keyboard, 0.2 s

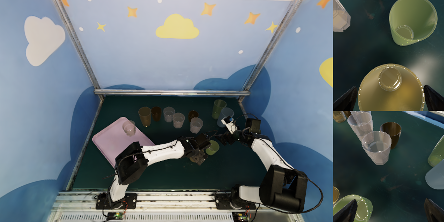R 347 746 453, -48 65 59, 77 0 63, 97. L 186 790 347, 37 87 32, 64 1 -77, 97. Camera 879, 1 77 64, 100 -2 0

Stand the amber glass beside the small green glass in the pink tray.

L> f5
